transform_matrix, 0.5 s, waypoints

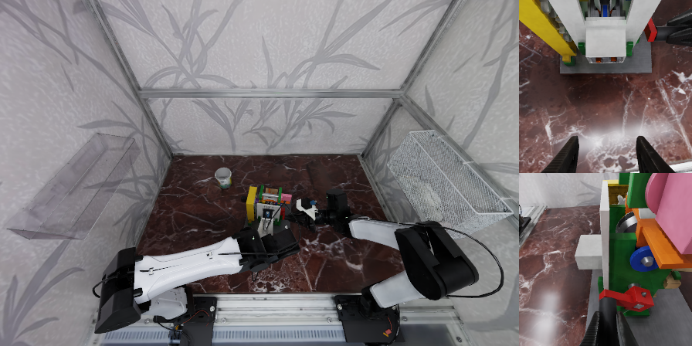R 286 -72 116, 16 93 -34, 99 -17 -1, 16. L 173 41 156, 49 -9 -87, -18 -98 0, 53. Camera -51 61 800, 64 -1 -77, -1 -100 0
right matrix: 0.066 0.986 0.155 0.286 0.334 -0.168 0.928 -0.072 0.940 -0.009 -0.340 0.116; gripper: 0.016
left matrix: 0.854 -0.177 0.488 0.173 -0.154 -0.984 -0.087 0.041 0.496 -0.001 -0.868 0.156; gripper: 0.053

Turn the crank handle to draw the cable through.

right matrix: 0.058 0.986 0.157 0.287 0.327 -0.167 0.930 -0.073 0.943 -0.003 -0.332 0.118; gripper: 0.000
left matrix: 0.854 -0.177 0.489 0.173 -0.154 -0.984 -0.088 0.041 0.496 0.000 -0.868 0.156; gripper: 0.054
